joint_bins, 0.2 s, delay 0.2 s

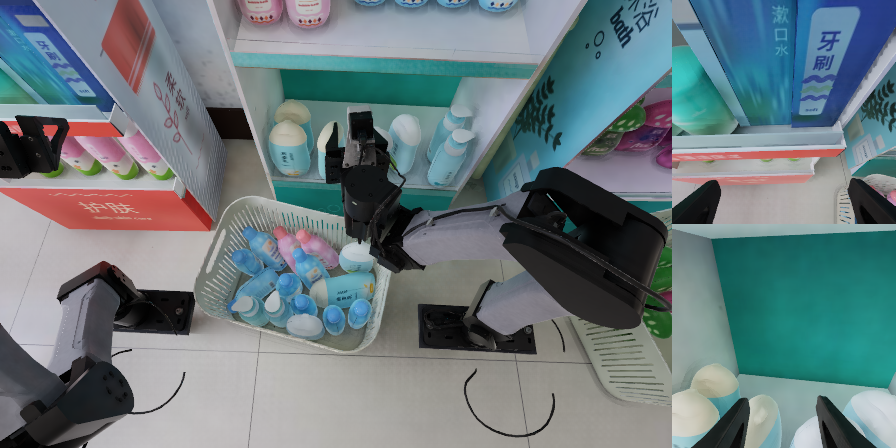R joints 60 89 29 59 52 1, 297 -71 394, 99 13 -3, 13 -99 -1, 51. L joints 39 38 66 -66 32 23, 187 363 516, 85 1 -53, 1 -100 -1, 92. Camera -99 -64 905, 39 2 -92, 5 -100 0

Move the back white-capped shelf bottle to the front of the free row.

114 124 110 158 94 118 141 128 128 128 128 128 128 255
